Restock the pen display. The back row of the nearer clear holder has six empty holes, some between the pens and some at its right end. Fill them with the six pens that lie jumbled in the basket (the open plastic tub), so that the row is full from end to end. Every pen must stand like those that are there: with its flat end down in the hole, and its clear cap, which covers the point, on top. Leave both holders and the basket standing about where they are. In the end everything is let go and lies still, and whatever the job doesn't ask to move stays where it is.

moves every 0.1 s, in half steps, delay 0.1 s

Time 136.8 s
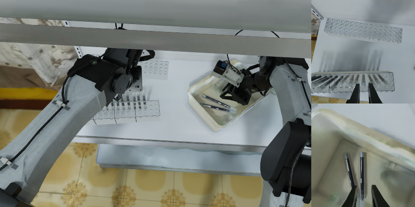C563 R557664343457587522548501588025 L479633337496583556600501506015

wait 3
R490514503
R483526506
R472544505
R464560506
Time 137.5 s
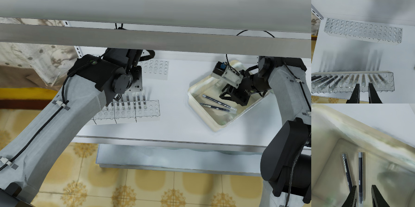C563 R557668344457587525548499588025 L479633337496583556600501506015

R458560503492500501500
R462556500490500501500
R474554499490502501500
R483560496488504499500
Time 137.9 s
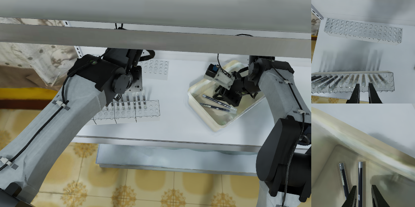C563 R552671346457586526547497588025 L479633337496583556600501506015

R487560493488504499500
R489558493488502499500
R489556489486502500500
R491552491486502500500
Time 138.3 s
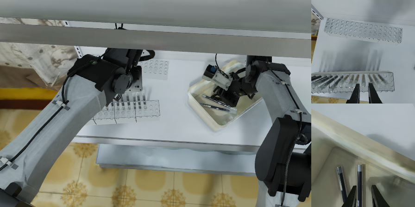C563 R552673346457586527547496588025 L479633337496583556600501506015

R491550491486502500500
R491548491486502500500
R491546491488502499500
R491544493488502499500
